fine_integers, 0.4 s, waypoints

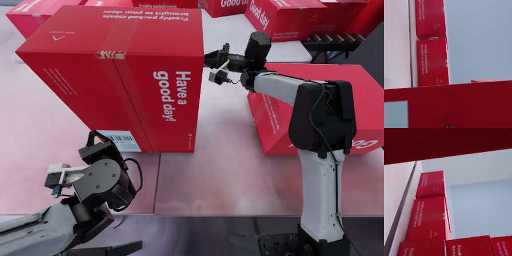R 572 -76 227, 24 97 1, 8 -3 100, 0. L 290 226 196, 84 54 -1, 5 -7 100, 0. Camera 69 -4 555, 54 -6 -84, -6 -100 3
57245,-7552,22675,3483,21039,21511,0,29020,22597,19623,9677,16007,16653,0

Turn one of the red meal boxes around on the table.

57104,-7202,22314,3413,21259,21579,5,29002,22499,19621,9826,16045,16720,0
